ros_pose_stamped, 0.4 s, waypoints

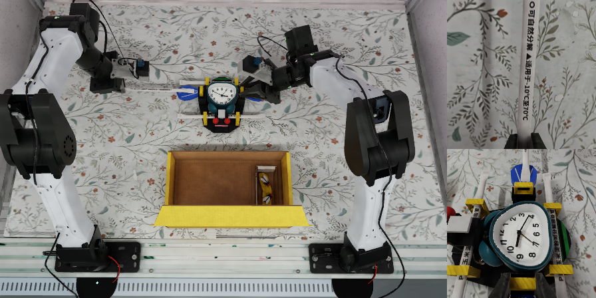R 424 -49 65, 0 83 -56, 100 -1 0, 24. L 428 275 67, 2 -24 -97, -100 -3 -2, 10. Camera -6 11 867, 31 -1 -95, 1 -100 1
right_pose: {position: {x: 0.4236, y: -0.0489, z: 0.0647}, orientation: {x: -0.628, y: -0.623, z: -0.330, w: 0.330}}
right_gripper: {position: 0.0238}
left_pose: {position: {x: 0.4277, y: 0.2752, z: 0.0666}, orientation: {x: 0.711, y: -0.692, z: 0.092, w: 0.079}}
left_gripper: {position: 0.0101}

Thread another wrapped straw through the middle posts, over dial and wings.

right_pose: {position: {x: 0.4257, y: -0.0500, z: 0.0655}, orientation: {x: -0.629, y: -0.621, z: -0.331, w: 0.330}}
right_gripper: {position: 0.0148}
left_pose: {position: {x: 0.4273, y: 0.2660, z: 0.0666}, orientation: {x: 0.710, y: -0.694, z: 0.091, w: 0.081}}
left_gripper: {position: 0.0069}
